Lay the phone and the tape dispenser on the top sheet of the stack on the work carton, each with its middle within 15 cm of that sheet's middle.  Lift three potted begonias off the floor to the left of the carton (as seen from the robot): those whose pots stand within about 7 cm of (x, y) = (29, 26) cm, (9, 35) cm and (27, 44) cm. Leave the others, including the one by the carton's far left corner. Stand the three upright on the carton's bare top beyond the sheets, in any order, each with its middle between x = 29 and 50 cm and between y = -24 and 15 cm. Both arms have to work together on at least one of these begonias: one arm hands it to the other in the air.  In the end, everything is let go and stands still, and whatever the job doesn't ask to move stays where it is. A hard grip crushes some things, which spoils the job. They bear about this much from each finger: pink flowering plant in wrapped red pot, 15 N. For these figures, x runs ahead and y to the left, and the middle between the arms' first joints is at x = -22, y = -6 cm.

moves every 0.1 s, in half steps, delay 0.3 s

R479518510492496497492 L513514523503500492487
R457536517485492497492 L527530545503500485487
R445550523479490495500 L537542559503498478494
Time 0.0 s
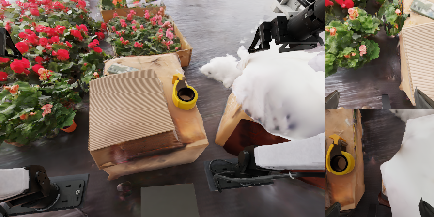C554 R578562346496588548600499510092 L400563329494588546599501510092

R446558526476494496492 L544546564504498473487
R446558526477494494492 L546544563506496470487
R449556525477496494500 L548542562506496470493
R447554524480494494492 L550542561504496469487
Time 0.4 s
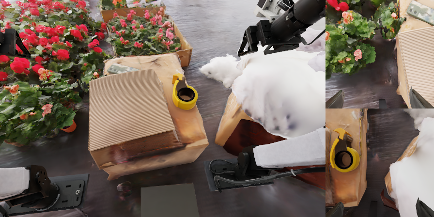C554 R570567349493591541598499518082 L403568336498588548599497510077

R446554526480494494492 L552544562503496468487
R446548526482494495500 L550542561503496468493
R445548530482494495493 L550544561503498468487
R446544533485494494493 L552544562503498468487
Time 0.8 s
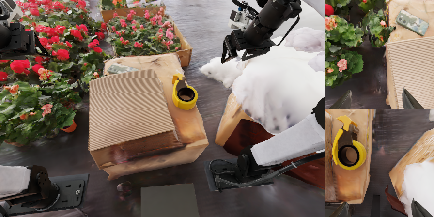C554 R559578353494597525597499525070 L410576348509585552598484510055

R447542532486494495500 L553544558503498468494
R454548524488494497495 L553544558501498467487
R461556522491496496495 L553544558500498468487
R464560521492496497500 L553544558500498468493
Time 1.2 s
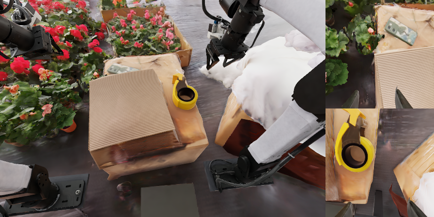C554 R551587357496599514595500530063 L415582358518582555596473510043

R477574513494498498500 L553546558500498468487
R489588502494500498500 L553544558500500468487
R496588495494500498500 L551544557500500468493
R498558492494500498500 L550548554500500468490
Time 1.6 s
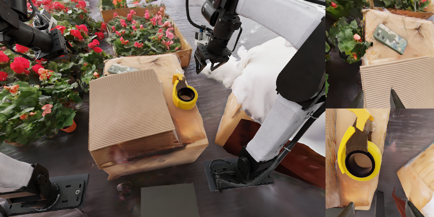C554 R543598361496600509594500534058 L422590371529576558591459509024

R498528492 L550550554499500470490
R498510496 L549552553498500472495
R496508499 L545556550496500473492
R496508499 L541556550497500476493
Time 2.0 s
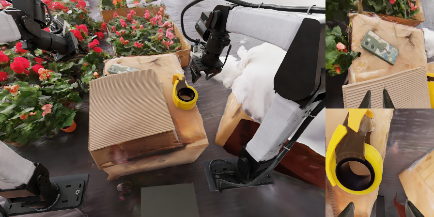C554 R544608361497600507594500534058 L428597382537569562585448507008

R497508498 L536552546497500479500
R497508498 L529534532499500484500
R497506498 L522524527498502489500
L517516528501502491500
